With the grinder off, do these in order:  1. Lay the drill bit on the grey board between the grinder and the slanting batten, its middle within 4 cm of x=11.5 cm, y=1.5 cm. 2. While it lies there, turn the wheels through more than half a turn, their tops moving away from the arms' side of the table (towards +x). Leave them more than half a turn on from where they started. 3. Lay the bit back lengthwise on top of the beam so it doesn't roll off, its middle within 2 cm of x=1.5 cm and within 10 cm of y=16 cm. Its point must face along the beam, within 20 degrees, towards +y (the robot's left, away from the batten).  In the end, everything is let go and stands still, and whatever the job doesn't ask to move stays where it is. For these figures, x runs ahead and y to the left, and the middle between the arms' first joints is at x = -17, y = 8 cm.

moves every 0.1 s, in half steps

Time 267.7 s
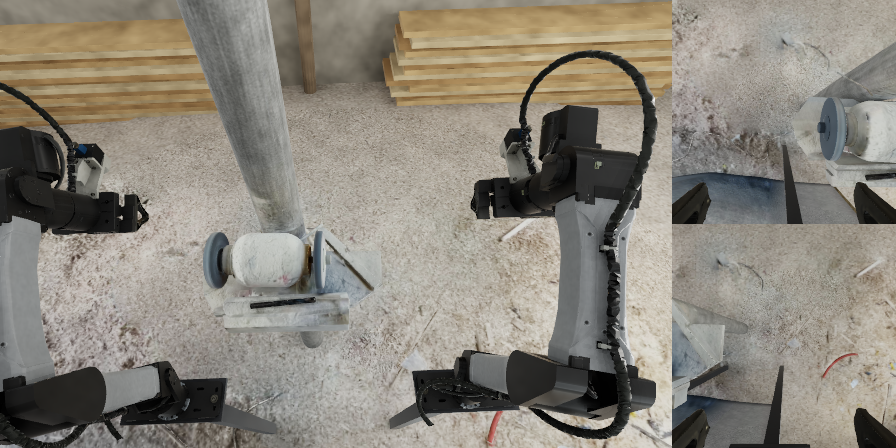C558 R574637345497589546600501503093 L399637341500588547600498503093

L507504496500506500460
L514510494498510499460
L535522485496524501460
L554528477495536503472
L568534471495546503481
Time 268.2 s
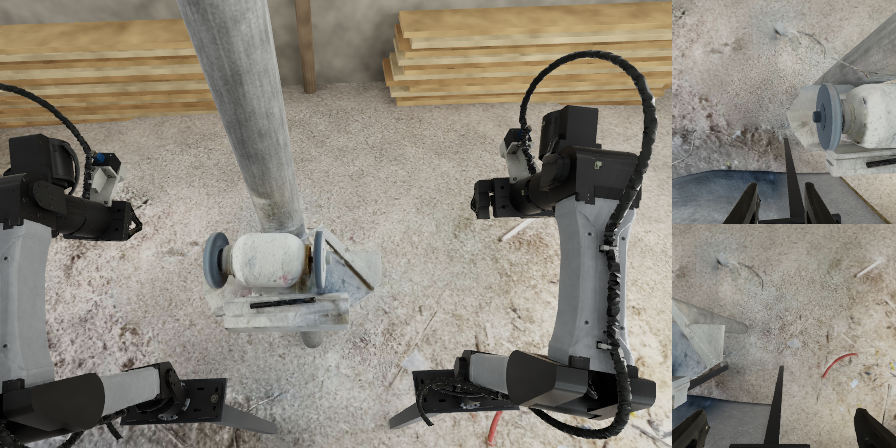C558 R574637345497589546600501503093 L404642338504591542600499492029

L572534470497550503495
L572536472498552501500
L574536473498554501500
L573536475498554501500
L576536473497554503500
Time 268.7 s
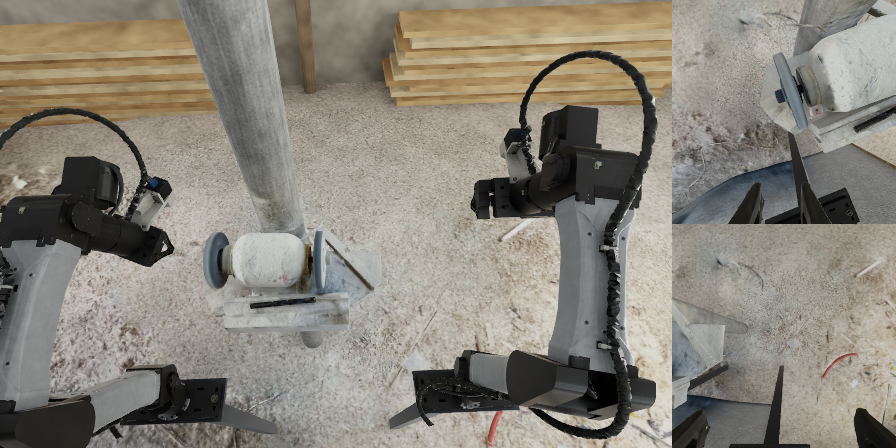C558 R574637345497589546600501503093 L418651331514593533591500460026

L576536473497554503500
L574538473499554504500
L570538473499552504500
L570538473499550504500
L570538473501550504500
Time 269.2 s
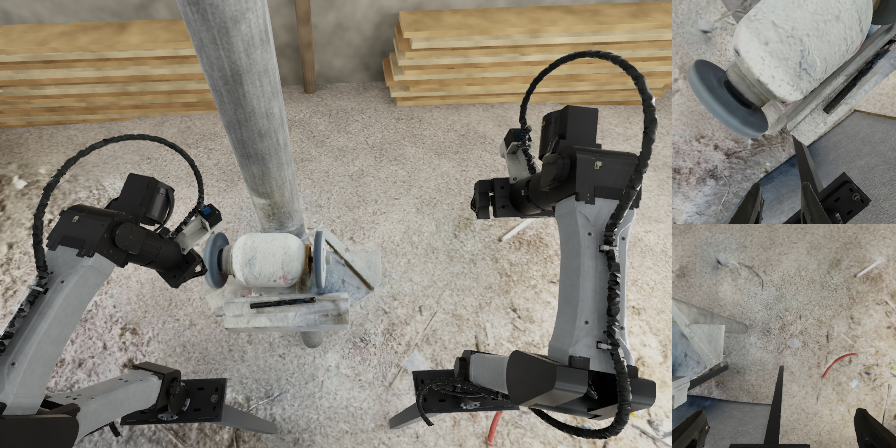C558 R574637345497589546600501503093 L433660325521595521571500430026

L570538473500550506500
L565540474500550508500
L565540476502548509500
L564548480500548508500
L565550481500548508500
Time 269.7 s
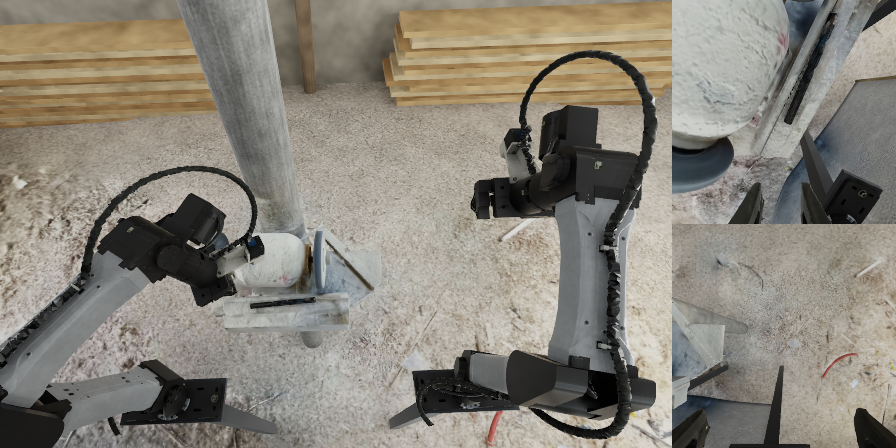C558 R574637345497589546600501503093 L446669318522597512543501410026

L563556490502544507500
L559558497503540505500
L543550503503530503500
L537544510504524499500
L532538513505520497500
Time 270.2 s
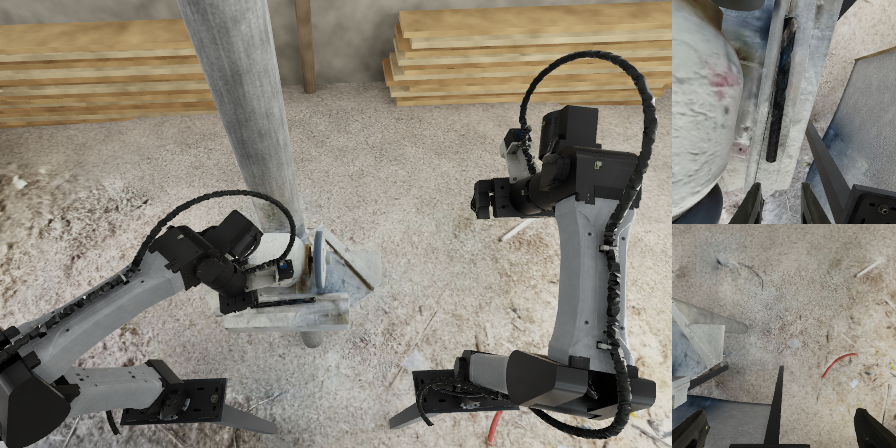C558 R574637345497589546600501503093 L456680317520598507523502403026

L528534510502518499500
L527530507501516498500
L523526506501514498500
L518522503501512498500
L516520500499512498500
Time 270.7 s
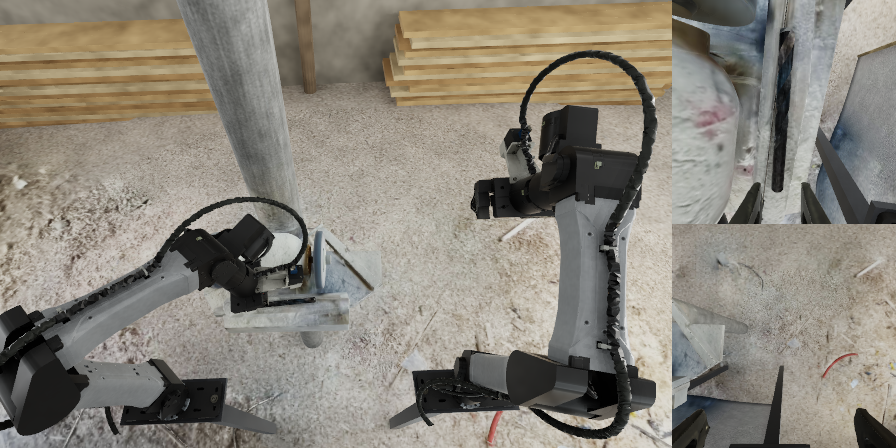C558 R574637345497589546600501503093 L459685319521598507515504401026

L515518498499510498500
L515518498498510499500
L514520495496510499500
L512516495496508499500
L508512494496506499500
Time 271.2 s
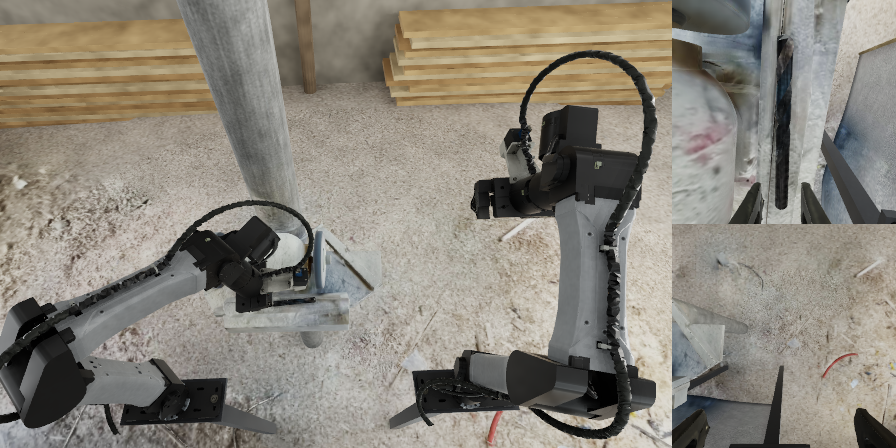C558 R574637345497589546600501503093 L461687320521598507511504401026

L507506491496506499500
L505506491496504499500
L503506490496504499500
L502506492
L502504492
L502504492
L502504492
L502504492
L502504492
L502504492
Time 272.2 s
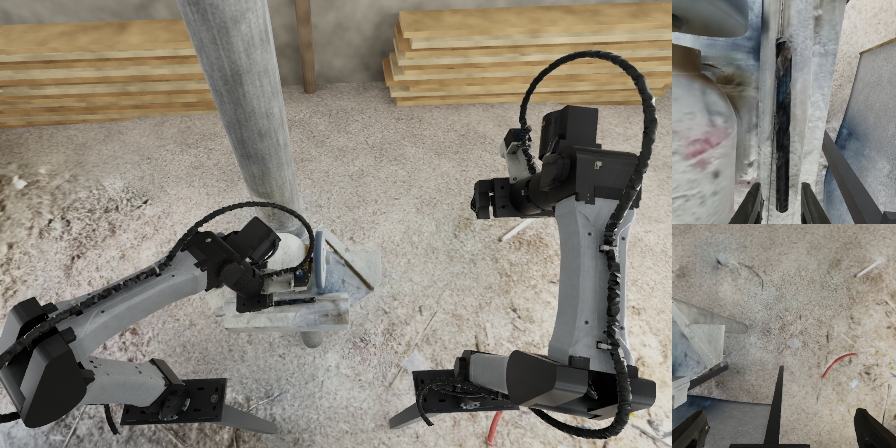C558 R574637345497589546600501503093 L461688320521597507510505401026

L502504492
L502504492
L502504494
L501502496
hold
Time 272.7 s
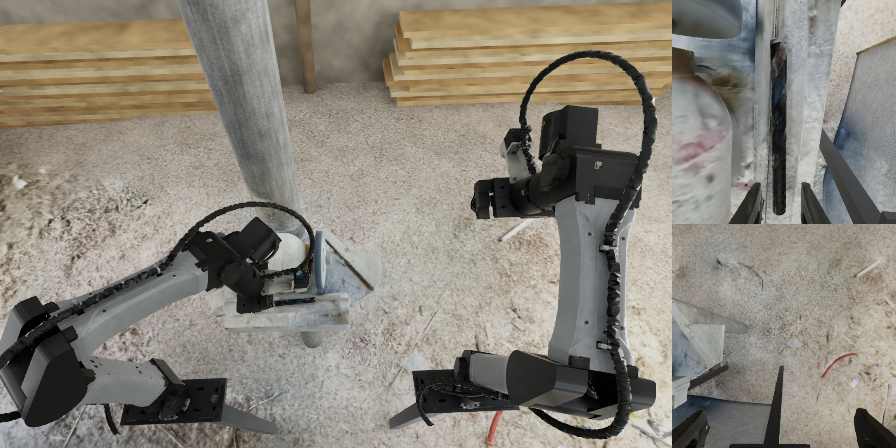C558 R574637345497589546600501503093 L462688319522597505509504400026

hold
L504516499
L508528500
L510536503
L511524505
L512516509
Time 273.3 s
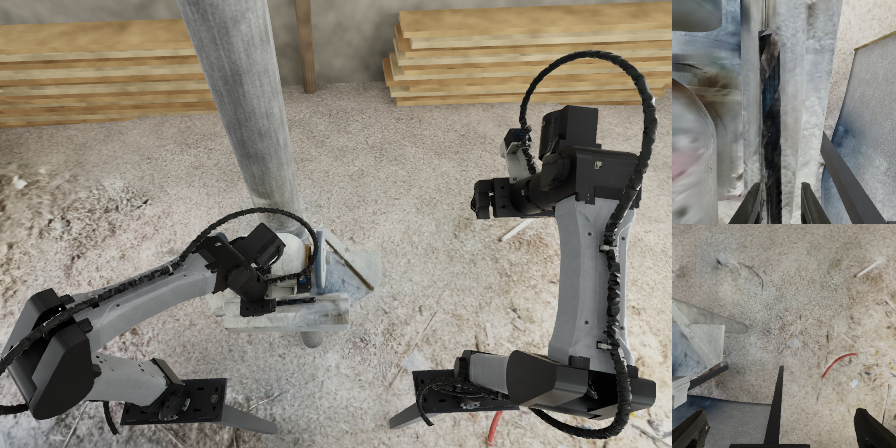C558 R574637345497589546600501503093 L462693319521598504508502400026

L512512509
L511516507
L509518505
L509516505
L509516507
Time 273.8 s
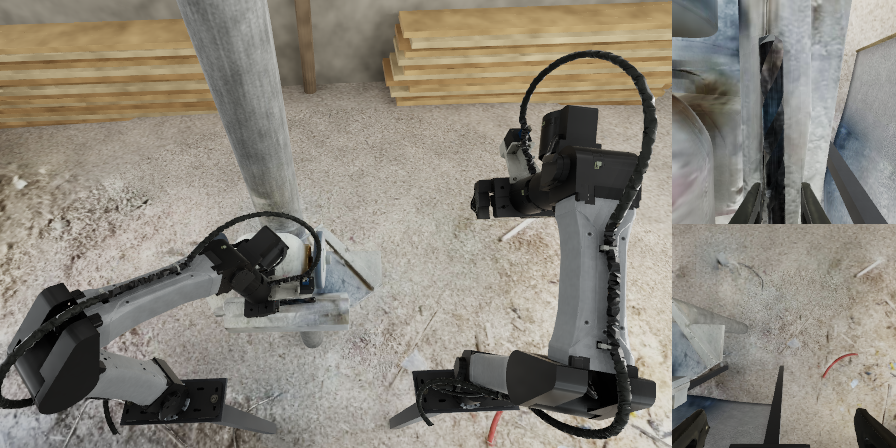C558 R574637345497589546600501503093 L464697320521598504508503400026

L509512507
L507508506
L505502504
L503500503
hold
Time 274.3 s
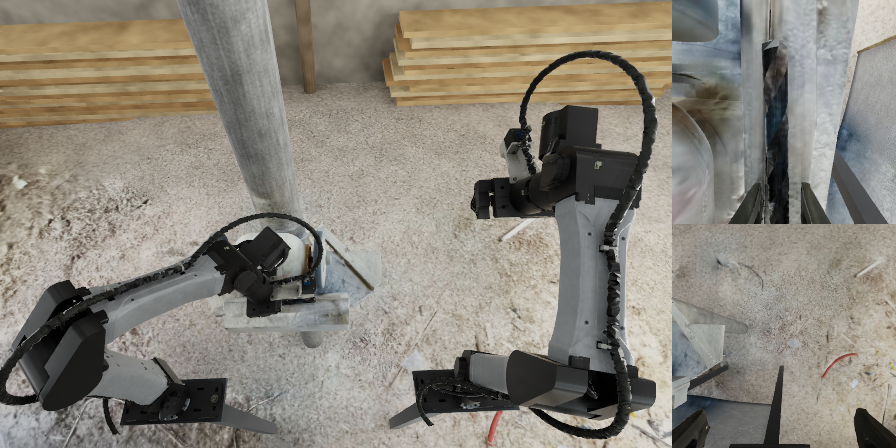C558 R574637345497589546600501503093 L464698320522597505507503400026

hold
hold
L500500500500496500474
L500500500500498500474
L500500500500498500490
L500500500500498500489
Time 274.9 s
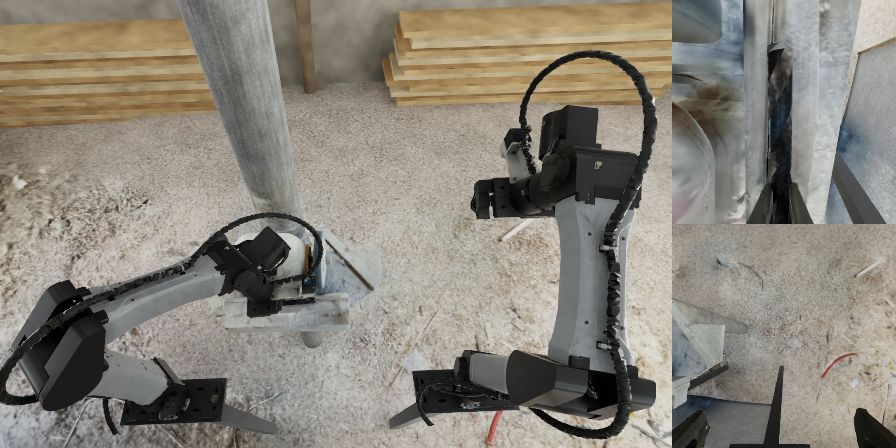C558 R574637345497589546600501503093 L465698320522597505508503400012

L500500500500498500489
L497492497
L497484495
L511468489501500502490
L527450485505500505490
L554442486509496507490
L571442497512490508490
L570456503512484509490
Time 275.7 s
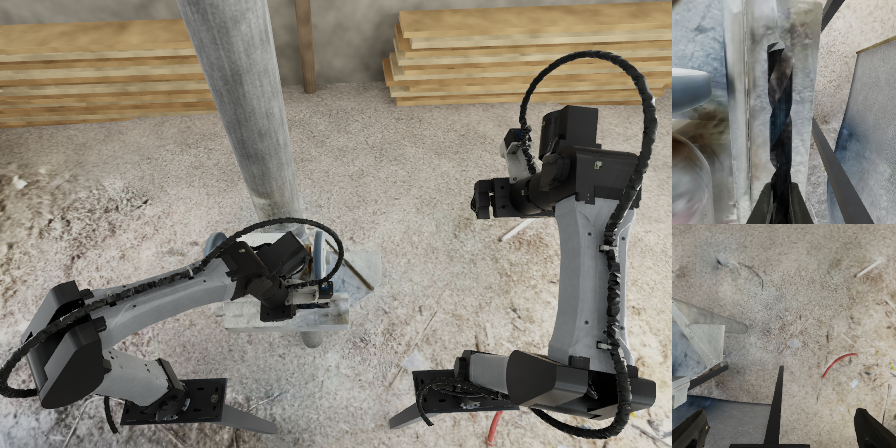C558 R574637345497589546600501503093 L475691316520598506505505400012

L568472508510474509490
L569478513508464508490
L564478517509462507490
L568480523508454502490
L570482525508446502490
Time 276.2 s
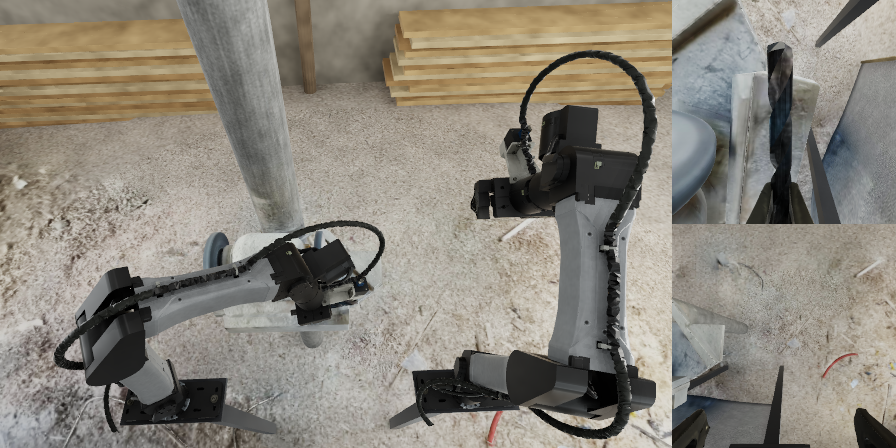C558 R574637345497589546600501503093 L490690316514598510521507403012

L560484531506440502490
L547486534504436501490
L526486534502434501490
L518486534502434499490
L515488535502436499490
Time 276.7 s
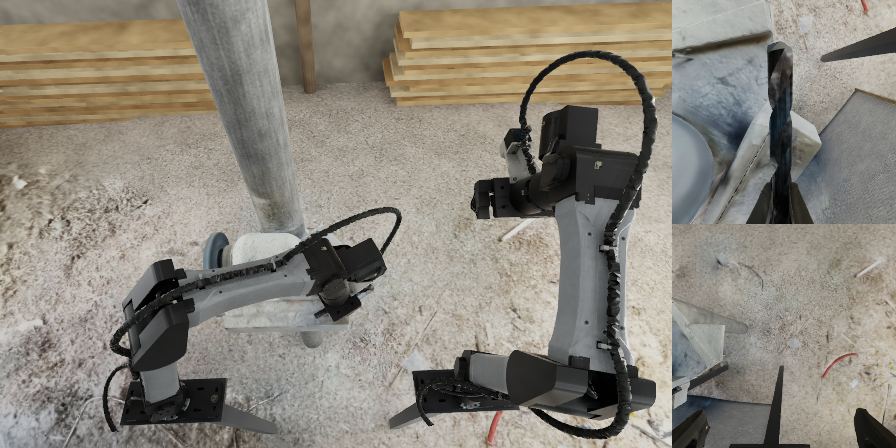C558 R574637345497589546600501503093 L500691319510599513553505415012

L515488535502436499490
L517488538502436499490
L515488537504436499490
L512490539504436499490
L512490541504436499490
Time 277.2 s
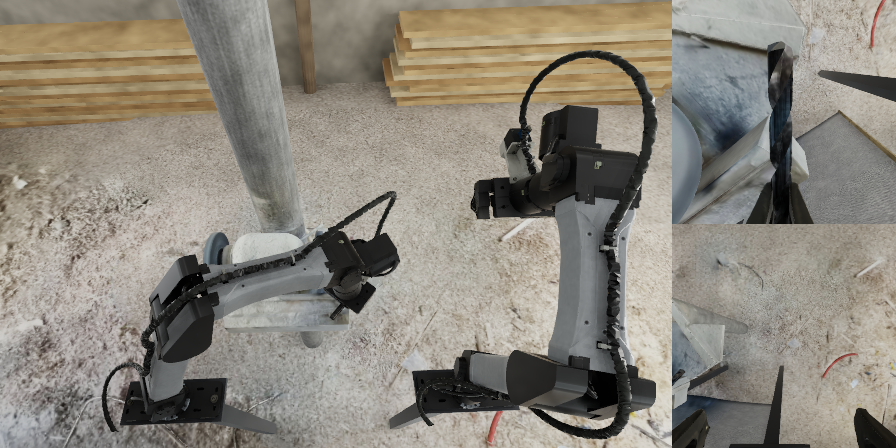C558 R574637345497589546600501503093 L506692322507599513579503439012

L512490541504436499490
L509490542504436499490
L507492541506436500490
L503494542506434502490
L496500545507434504490
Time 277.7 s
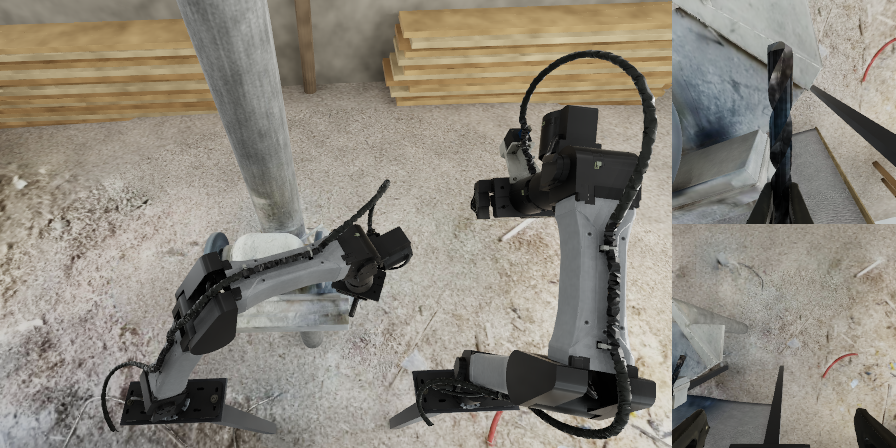C558 R574637345497589546600501503093 L511694326505599514596500471012

L489506547506436508490
L480510549508436510490
L479514548507436512490
L475518545508436515490
L473520545508438515490
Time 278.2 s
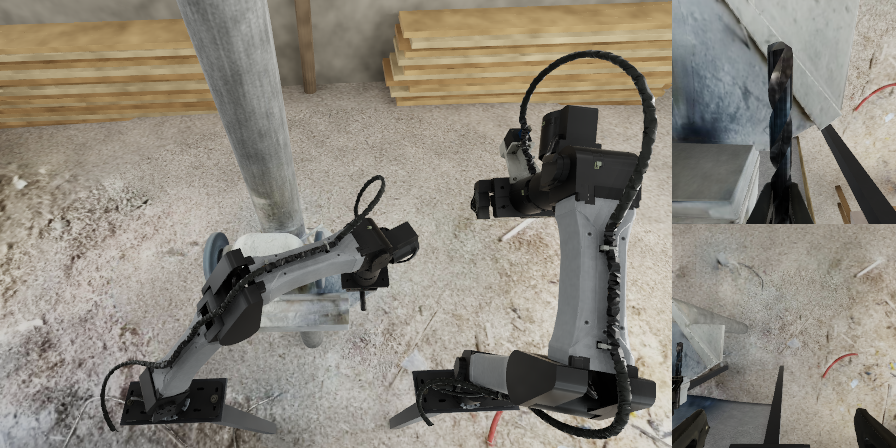C558 R574637345497589546600501503093 L513699332496599513600503507012

L471526538506446516490
L469526531505456518490
L468524526505466518490
L471518523506474516490
L471510521506480514490
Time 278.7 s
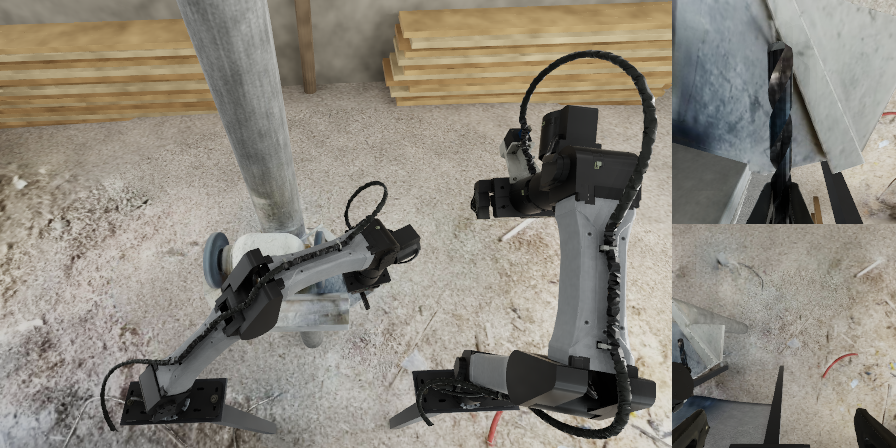C558 R574637345497589546600501503093 L512707335488599510596508528012

L473504522506484514490
L475502522506486514490
L476504520506488514490
L472506519506488514490
L471504517505490514490
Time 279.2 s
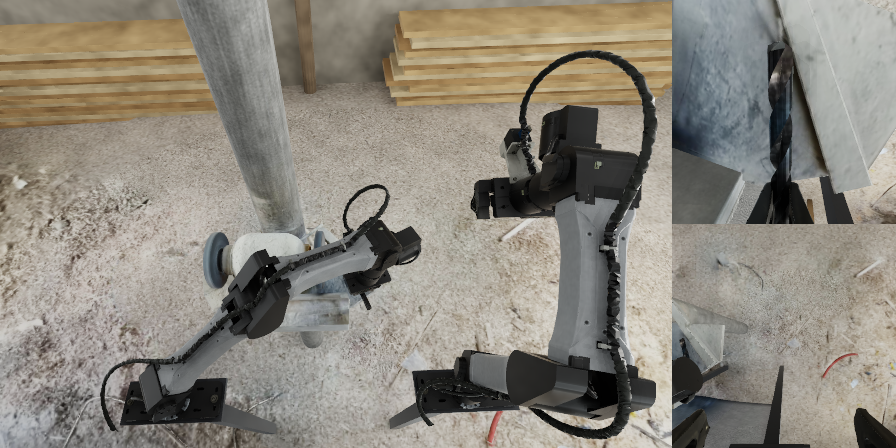C558 R574637345497589546600501503093 L512710335486599509593510534012

L472498517507492512490
L474492518507494512490
L474490518507496512490
L474490518505496512490
L474490518505498512490
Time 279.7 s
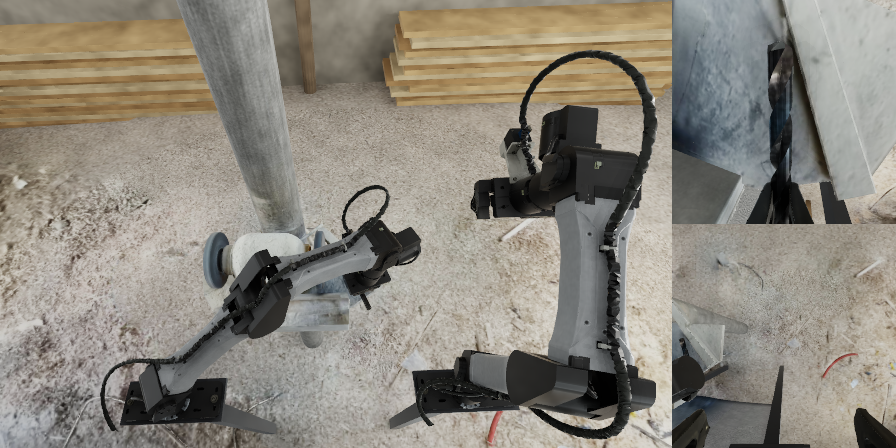C558 R574637345497589546600501503093 L511711335485598509593511536012

L474490518505498512490
L475490516506498510490
L475490516506498510490
L475490516506498510490
L475490516506498510490
L475490516506498510490
L475490516506498510490
L476490512506498510490
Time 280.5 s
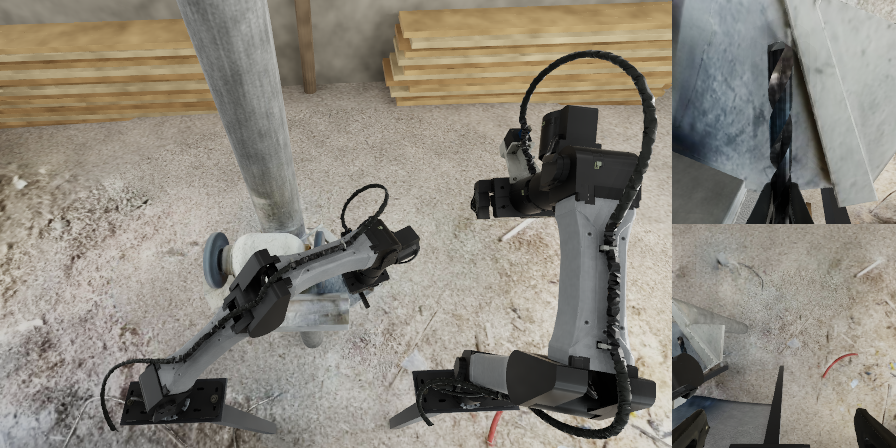C558 R574637345497589546600501503093 L510710337483598510592512537012

L481490507504498509490
L491492504503500505490
L496492501
L499494502
L499494502
L499494502
L500494500
L499494502
L500494500
L500494500
L500494500
L500494500
L500494500
L500508500499496502490
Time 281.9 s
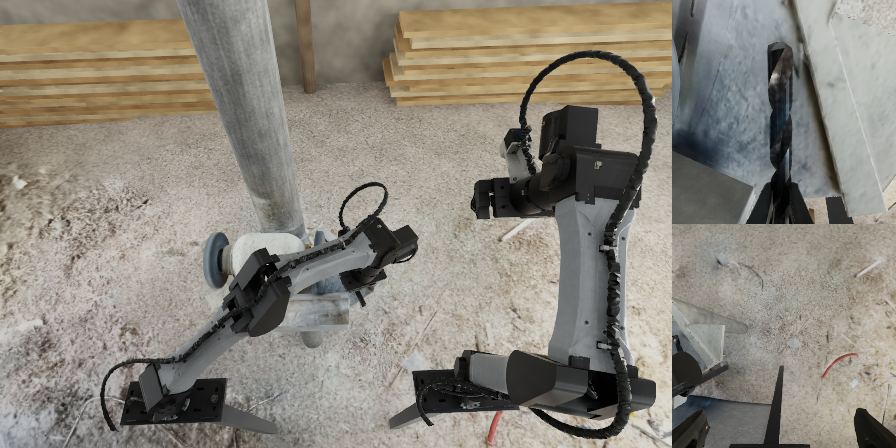C558 R574637345497589546600501503093 L508710338480597511592515537012

L500516500499492504490
L500524500498490506490
L500524500498492506490
L497524497498492506490
L497520497498492506490
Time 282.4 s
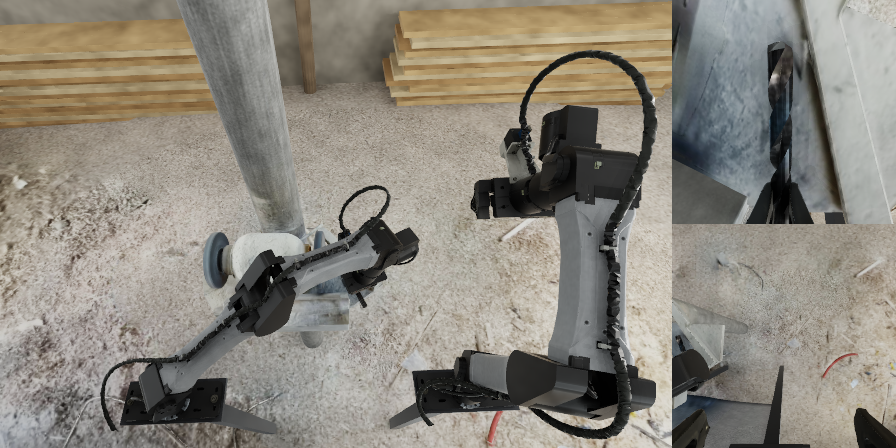C558 R574637345497589546600501503093 L508713338478597510590516541012

L498518499498492506490
L498522499498492506490
L497524497496492505490
L493520496496494505490
L497512497
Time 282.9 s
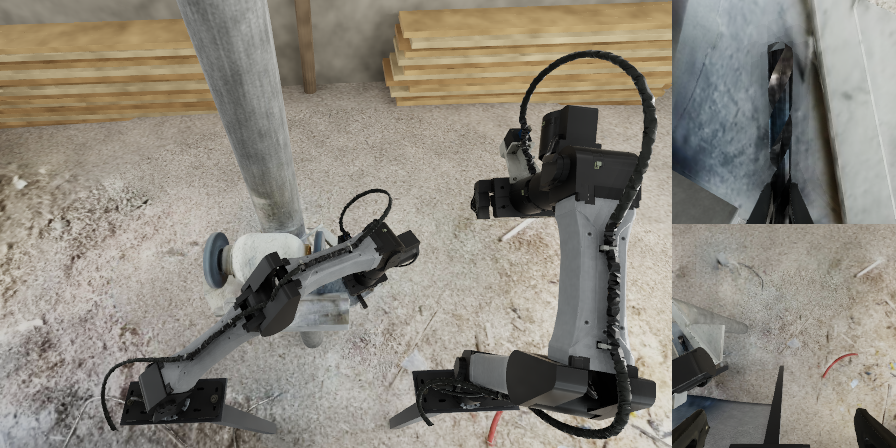C558 R574637345497589546600501503093 L509716338476597508588518544012

L497506497
L496506499
L497506497
L497506497
L497506497
L497506497
L497506497
L497506497
L499506498
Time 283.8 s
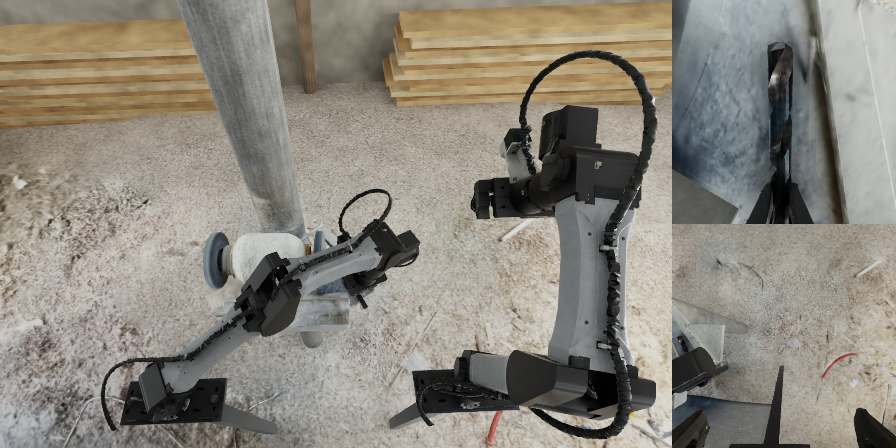C558 R574637345497589546600501503093 L508716338475597508587519545012

L499504498
L498504499
L499504498
L498504499
L499504498
L499506498499500502517
L499506498499500502517
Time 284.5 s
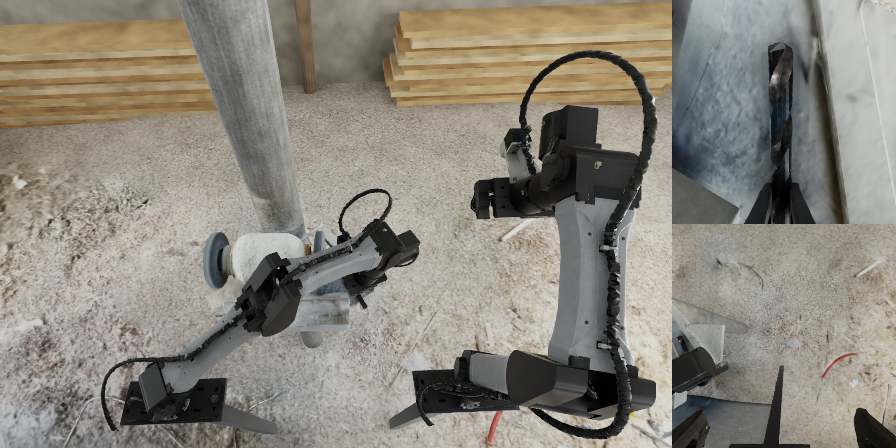C558 R574637345497589546600501503093 L508716338474596508587520545020

L499504498499500502514
L502508501
L502508501
L502508501
L502498499501502498500
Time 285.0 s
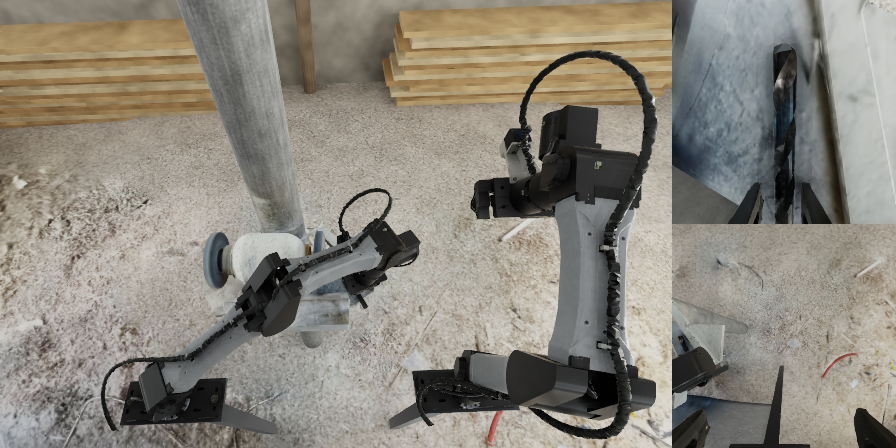C558 R574637345497589546600501503093 L508716338474596508587520545027

L504488499
L506464500502508494500
L511436499505514491500
L516402496507522483500
L521366493510530478500
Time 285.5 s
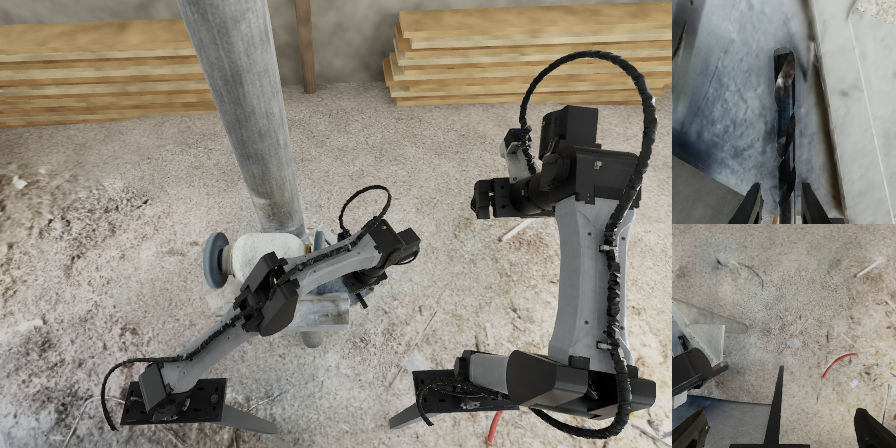C558 R574637345497589546600501503093 L508711338477597509589518542027

L518340480513534475500
L512336470513536475500
L487354449513536483500
L470372434515534490500
L440394430518532497500
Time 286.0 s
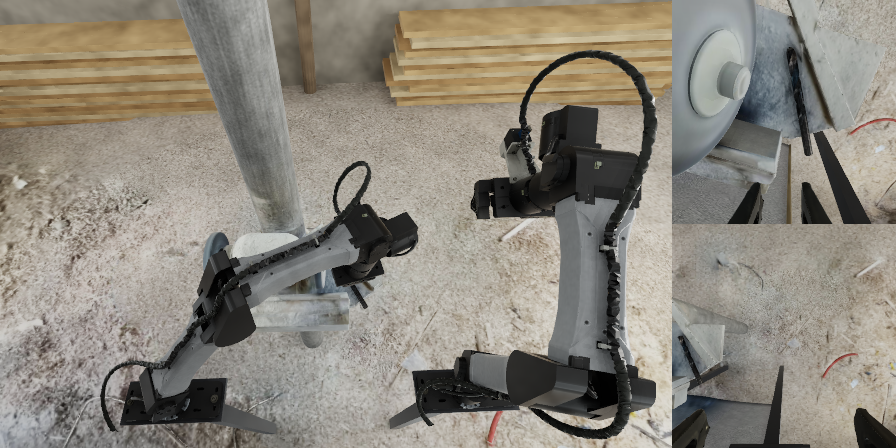C558 R574637345497589546600501503093 L504684330488598518596507527027

L431402435520530495500
L425424455522526494500
L431440471523524492500
L439456481523522492500
L439474489523520492500
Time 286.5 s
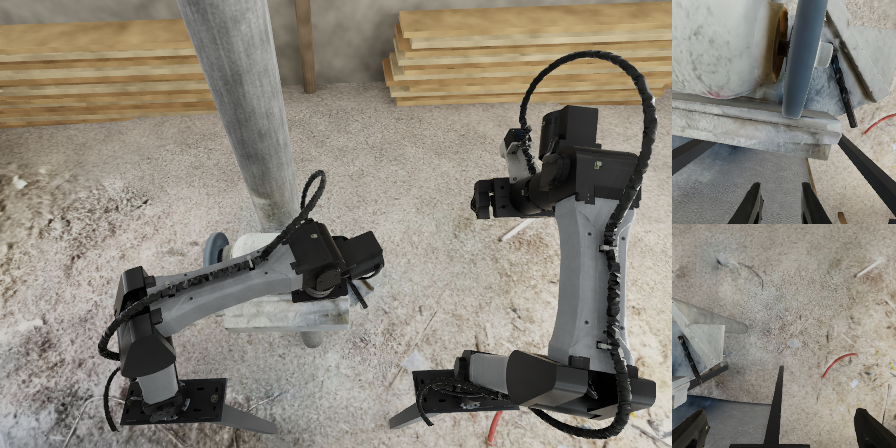C558 R574637345497589546600501503093 L488672320489596527599507515027

L435486497524520490500
L431490502524518490500
L461488506522516487500
L463490513522514487500
L453496514522514489500
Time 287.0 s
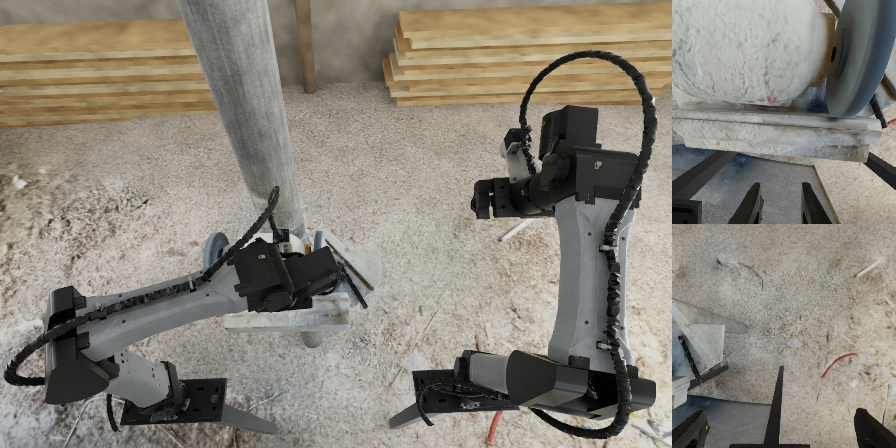C558 R574637345497589546600501503093 L472672317493592538600505508027

L434502513524514490500
L453494512522514489500
L455492513522514489500
L453498514524514490500
L433506511523514492500
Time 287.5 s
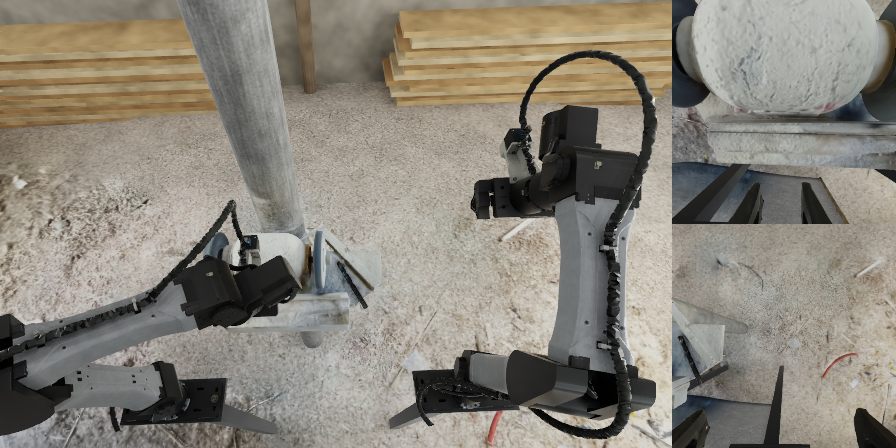C558 R574637345497589546600501503093 L456674317496589546600503504027

L452498510521514491500
L457502513523512492500
L455512514525512492500
L437524512526512495500
L459510512522510494500
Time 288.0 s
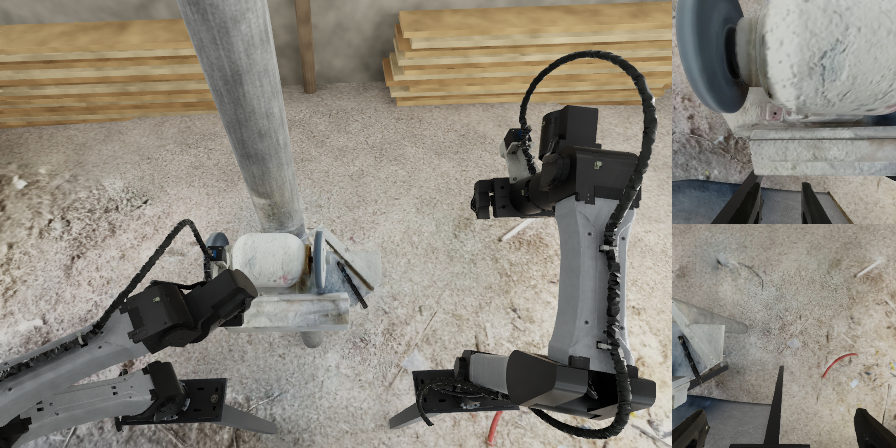C558 R574637345497589546600501503093 L441678316498584554600501501027

L466512518525510492500
L465522522525510492500
L451538520524508496500
L472518517522510494500
L495512526521512493500
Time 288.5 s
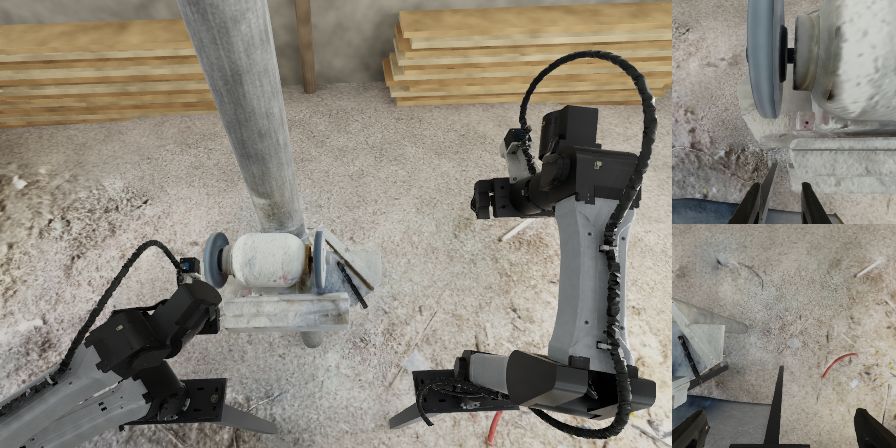C558 R574637345497589546600501503093 L429683317498578562600501502027

L506516531517514492500
L502524530515512492500
L509516529513514489500
L517508529513514489500
L522502527513514489500
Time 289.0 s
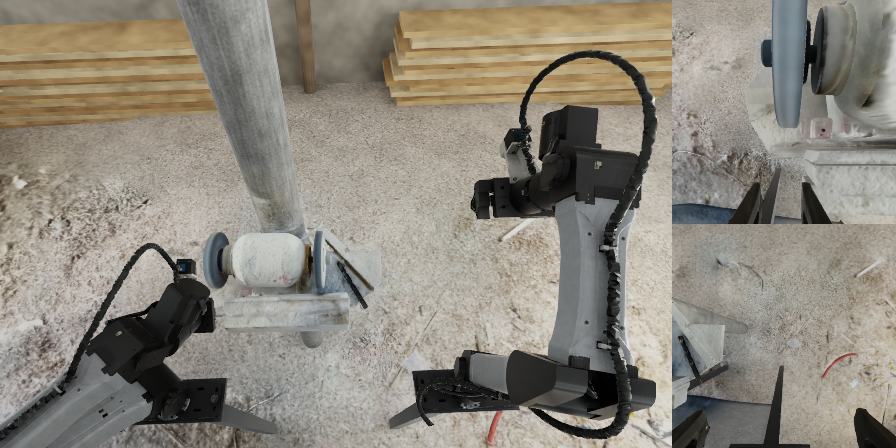C558 R574637345497589546600501503093 L425689319497578563600502502027

L524502525513514489500
L522502525513514489500
L522502527513512489500
L521502529513512489500
L524498527513512489500
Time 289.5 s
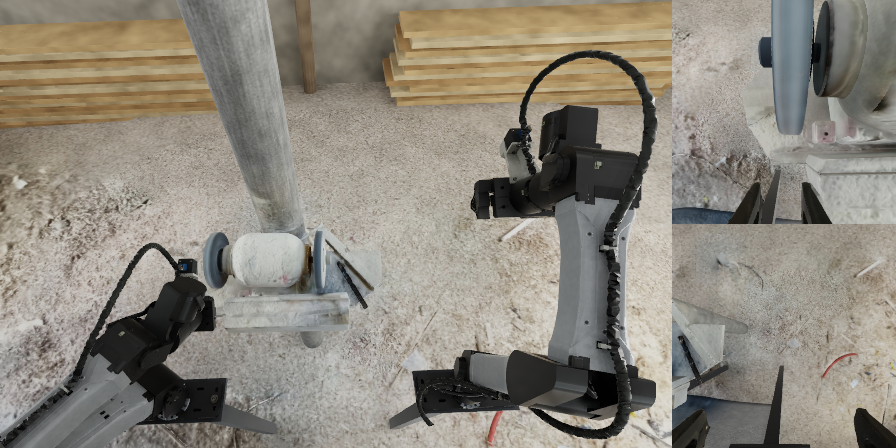C558 R574637345497589546600501503093 L424692321499577563600501501027

L523494523513510491500
L524492519513510491500
L522492517513510491500
L522492517513510491500
L522492517512510493500
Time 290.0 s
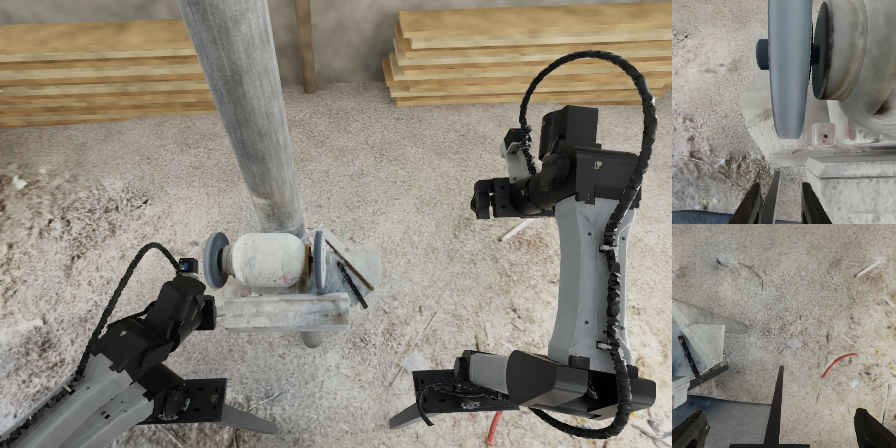C558 R574637345497589546600501503093 L424692322499577564600501500027

L522490517513508491500
L522490517513508491500
L520490516513508491500
L520490516510508492500
L521490514510508492500
L521490514510508492500
L520490516513508491500
L520490516513508491500
L520490516513508491500
L520490516513508491500
L521490514513508491500
L521490514513508491500
L521490514511508491500
L525500532515508492500
L530508543517508492500
L531514552519508493500
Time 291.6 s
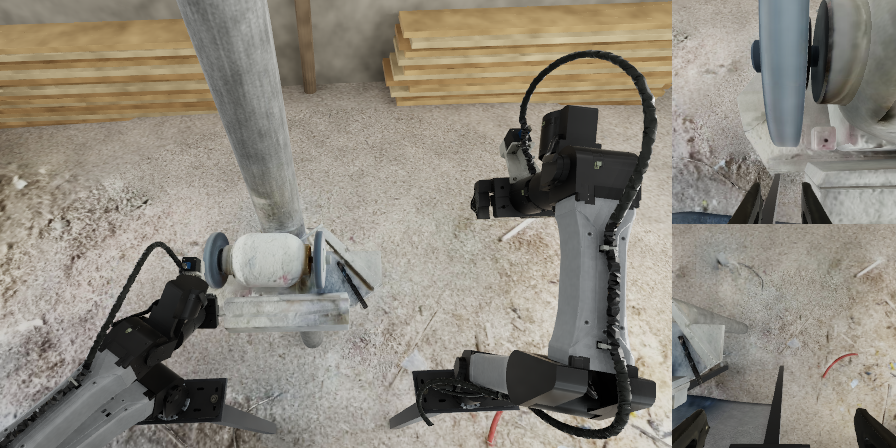C558 R574637345497589546600501503093 L425695324499577563600502500027

L530504548519508491500
L529494547524508488500
L525490544524508488500
L522494539522508489500
L521496537520508489500
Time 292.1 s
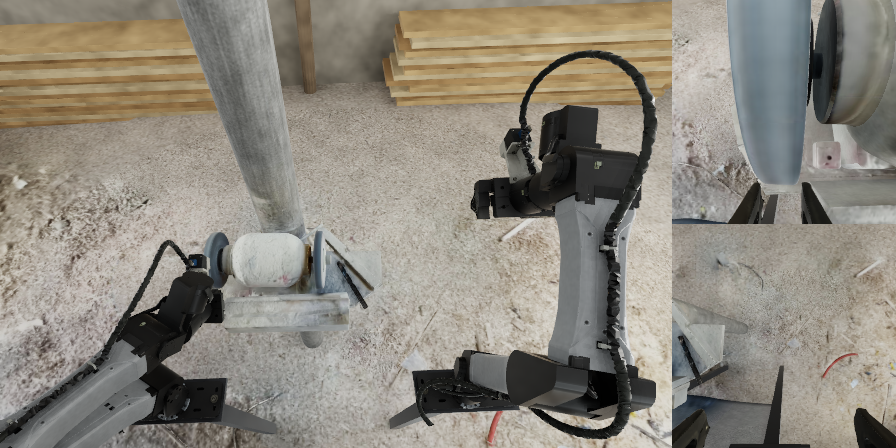C558 R574637345497589546600501503093 L425698328498575566600502501027

L523494535520510489500
L522494533522510489500
L522494533521510491500
L521490529519510491500
L522484525517508490500
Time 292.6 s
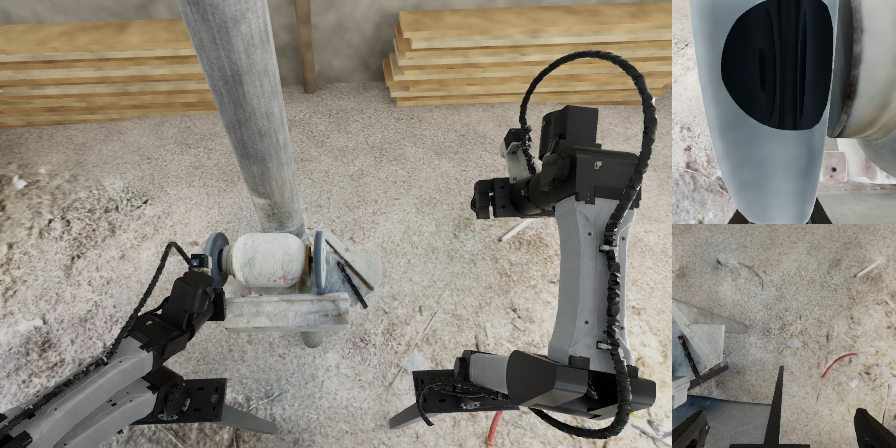C558 R574637345497589546600501503093 L425701330499574567600502500027

L523480523517508490500
L524482519515510492500
L524482519515510490500
L524480519517510490500
L524480519517510490500
L524482519515510490500
L524482519515508490500
L524482519515508490500
L524482519515508490500
L524480519515508490500
L524480519515508490500
L524480519515508490495
L524480519515508490495
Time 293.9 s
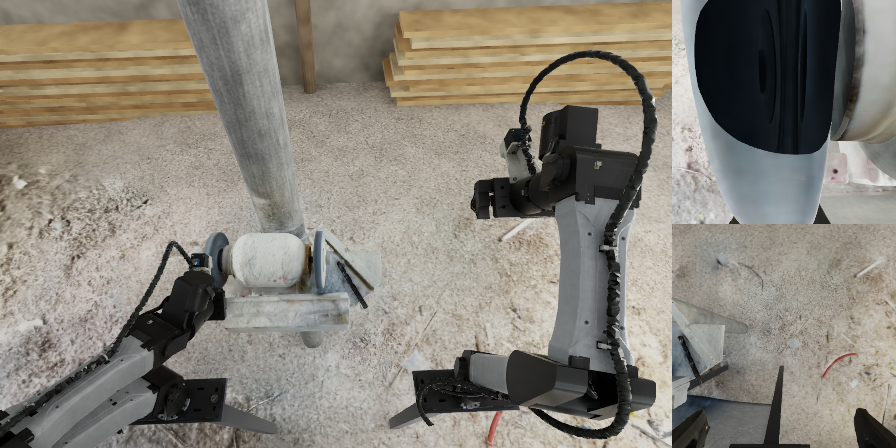C558 R574637345497589546600501503093 L425701331499574567600502500024

L524480519515508490495
L519484515515508492495
L513488512510506494495
L511488511510504494495
L514486510508506494495
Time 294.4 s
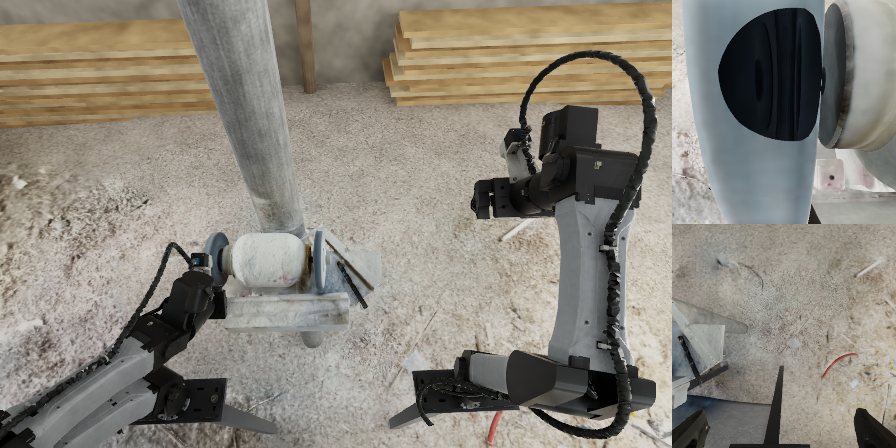C558 R574637345497589546600501503093 L426701332500572569600500500018

L514486510508506494495
L514486510508506494495
L514486510507506496495
L509480505502506494509
L502472499497506495500
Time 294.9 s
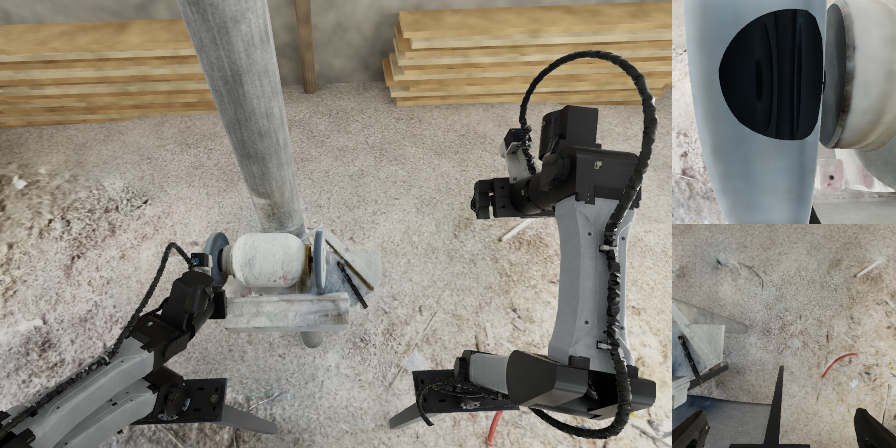C558 R574637345497589546600501503093 L426701332501572569600500500018

L501448498483508495500
L498428499469506498500
L500416515459506499500
L499418525454506500500
L503436536450508501500
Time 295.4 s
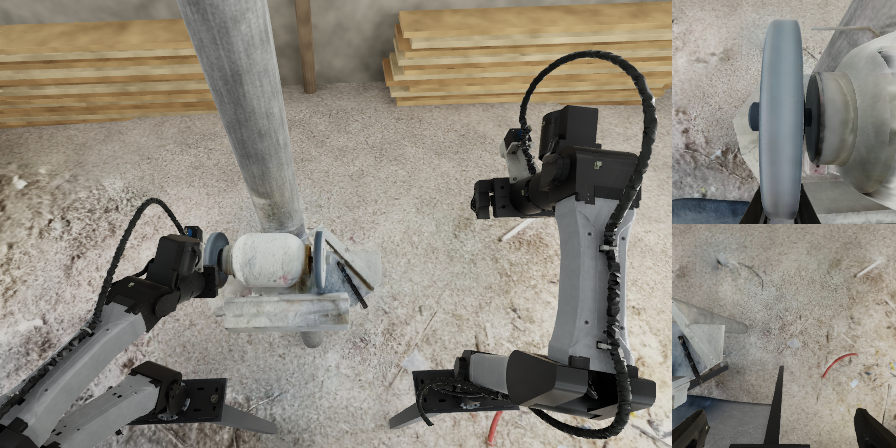C558 R574637345497589546600501503093 L425687336503586552600498499017

L502444544450508501500
L504458555451508499500
L505466564451506499500
L505488564451506499500
L504504559449506498500
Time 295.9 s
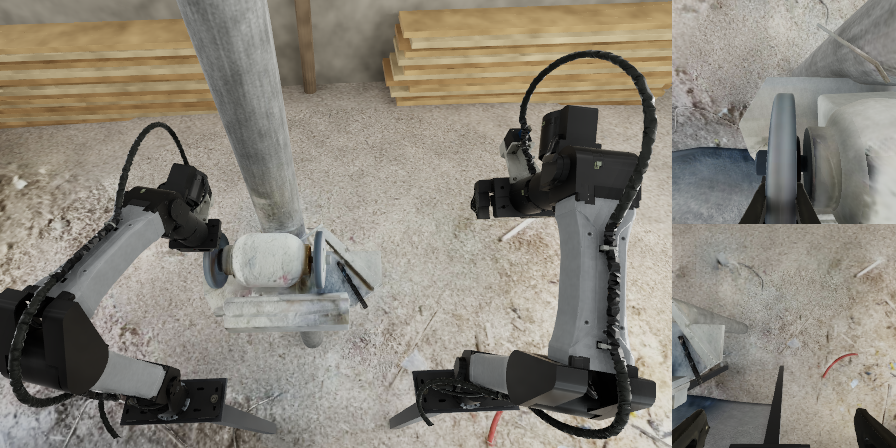C558 R574637345497589546600501503093 L426681352501598521600499498018

L507524552449506496500
L506536545449506496500
L506548531449504496500
L506552516451504497500
L506538502461502498500
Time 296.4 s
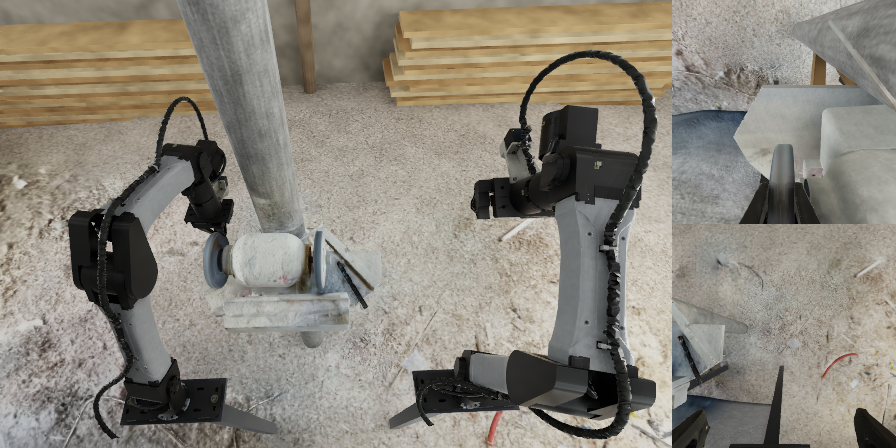C558 R574637345497589546600501503093 L426692364501600490600499496017

L504530493466502497500
L504524486470502496500
L504524485472502496500
L504526485474502497500
L504522485476500496500
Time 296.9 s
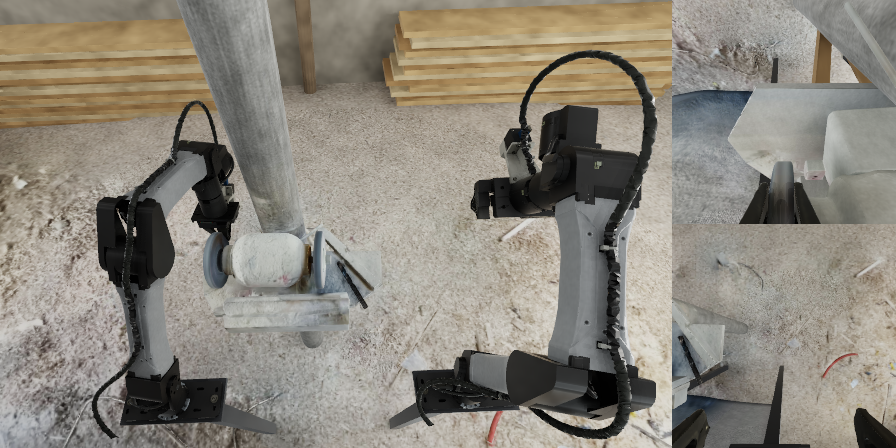C558 R574637345497589546600501503093 L427698364500597476600499496017

L504512485482500497500
L504508485482500497500
L504508485482500497500
L505512483482500497500
L505516483482500497500
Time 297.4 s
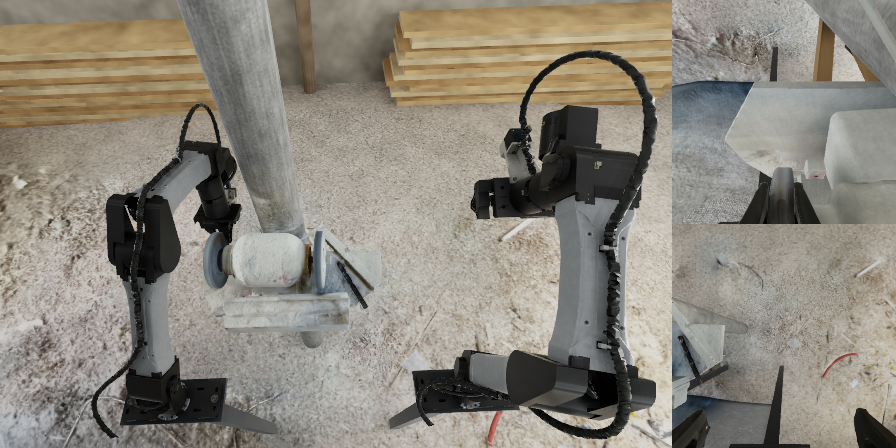C558 R574637345497589546600501503093 L427701364500595470600499495017

L505512483485500496500
L504506485486500496500
L504498486490500497500
L504496486490500497500
L504496486490500497500
L504496486490500497500
L504496486490500497500
